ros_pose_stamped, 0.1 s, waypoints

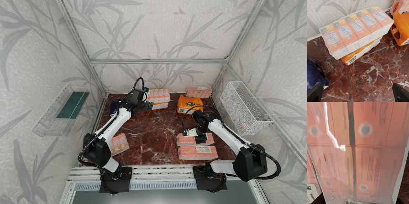R 197 -246 115, -2 -1 -100, 100 -1 -2, 71. L 409 107 256, 68 -32 -66, -43 -90 -1, 93. Camera -116 57 901, 64 0 -77, -1 -100 -1
right_pose: {position: {x: 0.1966, y: -0.2458, z: 0.1155}, orientation: {x: -0.710, y: -0.704, z: 0.008, w: 0.003}}
right_gripper: {position: 0.0714}
left_pose: {position: {x: 0.4091, y: 0.1075, z: 0.2565}, orientation: {x: 0.888, y: -0.203, z: 0.402, w: 0.089}}
left_gripper: {position: 0.0928}

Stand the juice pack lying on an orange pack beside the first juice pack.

right_pose: {position: {x: 0.1952, y: -0.2461, z: 0.0947}, orientation: {x: -0.709, y: -0.706, z: 0.009, w: 0.007}}
right_gripper: {position: 0.0310}
left_pose: {position: {x: 0.4089, y: 0.1080, z: 0.2555}, orientation: {x: 0.889, y: -0.202, z: 0.402, w: 0.089}}
